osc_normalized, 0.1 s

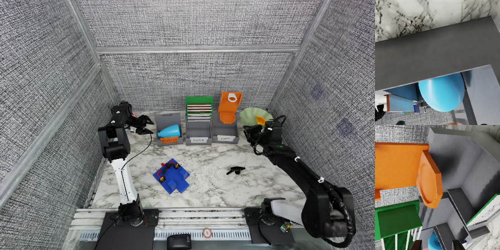R 375 -249 208, 85 28 -44, -39 -22 -90, 25. L 472 289 115, 20 -67 -72, 97 3 24, 60. Camera -156 56 856, 66 1 -75, -1 -100 -2

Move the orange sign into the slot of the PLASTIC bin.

[0.027, 0.005, 0.004, -0.091, -0.047, -0.013, 0.47, 0.000, 0.000, 0.000, 0.000, 0.000, 0.000, -0.28]
